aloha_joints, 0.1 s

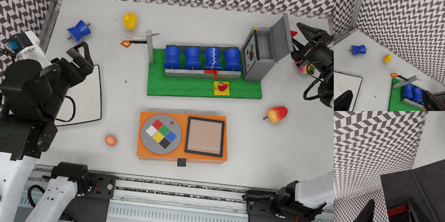R joints -13 102 53 37 -47 96, 485 -292 206, 82 55 -13, -25 15 -96, 45. L joints -2 41 43 -22 -4 -35, 288 309 293, 94 4 -34, 22 -83 52, 92. Camera -11 50 799, 33 2 -94, 10 -99 1
[-0.028, 0.714, 0.744, -0.378, -0.073, -0.603, 1.00, -0.227, 1.781, 0.932, 0.642, -0.815, 1.675, 0.49]

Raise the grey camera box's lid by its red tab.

[-0.028, 0.714, 0.744, -0.378, -0.073, -0.603, 1.00, -0.219, 1.780, 0.934, 0.607, -0.808, 1.681, 0.50]
